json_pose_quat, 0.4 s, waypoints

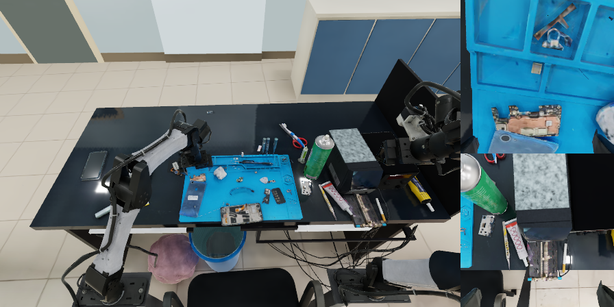R 275 -445 309, 49 -2 -87, 1 -100 2, 92. L 427 165 44, 7 -4 -100, 18 -98 5, 88. Camera -126 17 821, 64 1 -77, -1 -100 -2
{"right": {"position": [0.275, -0.445, 0.309], "rotation": [0.010, 0.967, 0.006, 0.255], "gripper": 0.092}, "left": {"position": [0.427, 0.165, 0.044], "rotation": [0.023, 0.995, 0.092, 0.032], "gripper": 0.088}}

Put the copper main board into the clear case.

{"right": {"rotation": [0.010, 0.967, 0.007, 0.256]}, "left": {"position": [0.427, 0.164, 0.046], "rotation": [0.026, 0.995, 0.092, 0.033], "gripper": 0.089}}
